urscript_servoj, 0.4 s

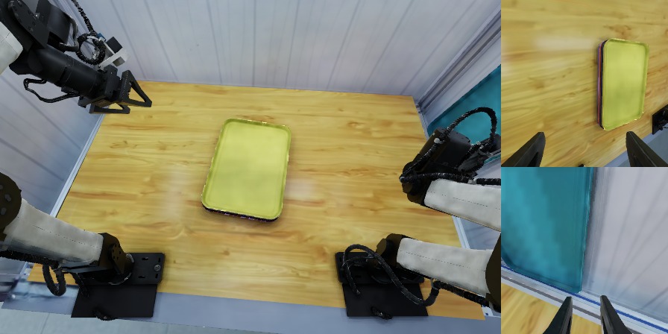R joints -21 75 16 30 51 20, 221 -535 109, 23 -92 -30, -96 -26 6, 27. L joints 6 95 91 -79 31 11, 326 260 214, 18 -51 -84, -17 -86 48, 76. Camera -33 0 615, 45 0 -89, 0 -100 0
servoj([-0.3647, 1.3124, 0.2802, 0.5306, 0.8982, 0.3429]) # right
rq_move(183) # right
servoj([0.1123, 1.6497, 1.5960, -1.3791, 0.5457, 0.2002]) # left
rq_move(49) # left

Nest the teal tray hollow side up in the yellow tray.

servoj([-0.4396, 1.4580, 0.2745, 0.8669, 0.8539, 0.2556]) # right
rq_move(186) # right
rq_move(48) # left
